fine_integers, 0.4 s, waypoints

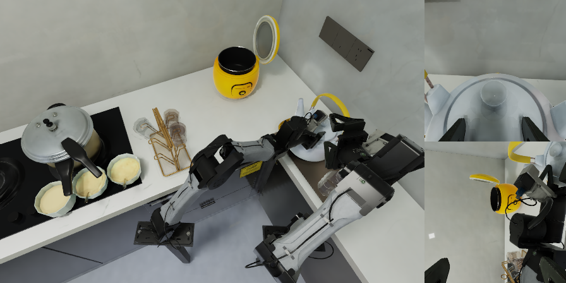R 197 -255 384, 93 15 -33, -31 -15 -94, 92. L 367 -331 166, 52 -82 -22, -85 -53 -2, 58. Camera -177 40 900, 54 3 -84, 4 -100 -1
19671,-25517,38356,-16152,12447,-9890,9157,36693,-33110,16602,18158,-10211,14612,5808

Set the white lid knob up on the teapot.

19668,-25513,38370,-16156,12439,-9896,9184,33978,-28652,20139,17905,-10067,14830,7547
